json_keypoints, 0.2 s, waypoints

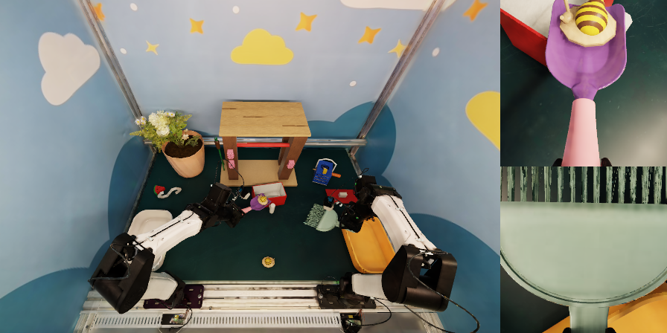R 230 -329 125, 6 10 -99, 81 -58 -1, 22. L 281 75 118, 37 -57 -73, -74 -66 13, 22. Camera -105 57 884, 64 -2 -77, 0 -100 2
{"right": {"points": [223.0, -340.3, 244.1, 213.2, -316.4, 125.1, 247.2, -340.7, 124.7]}, "left": {"points": [235.8, 143.2, 205.8, 265.1, 61.2, 120.6, 296.4, 89.0, 115.1]}}

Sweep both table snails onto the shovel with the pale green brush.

{"right": {"points": [221.2, -342.1, 253.8, 220.1, -324.3, 134.5, 240.5, -338.4, 134.8]}, "left": {"points": [253.8, 113.9, 223.1, 304.1, 39.6, 142.6, 320.7, 57.3, 140.3]}}
